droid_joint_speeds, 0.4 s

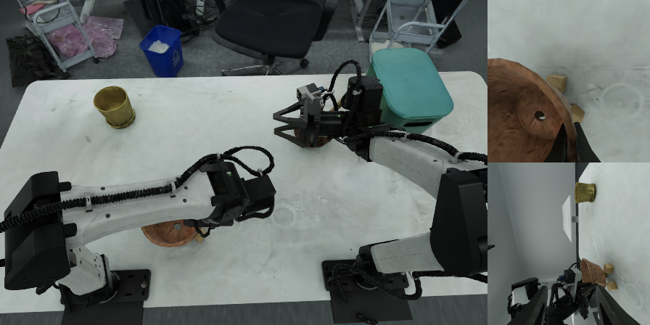R joints 7 85 45 11 -72 63, 312 -109 205, 15 98 -15, -4 -14 -99, 53. L joints -70 101 76 -77 -20 -72, 144 76 97, 25 30 -92, 3 -95 -30, 8. Camera -59 -8 728, 46 -3 -89, -4 -100 1

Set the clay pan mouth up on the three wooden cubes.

[0.00, 0.00, 0.00, 0.00, 0.00, 0.00, 0.45, 0.00, -0.01, -0.03, 0.02, 0.00, 0.00, 1.00]
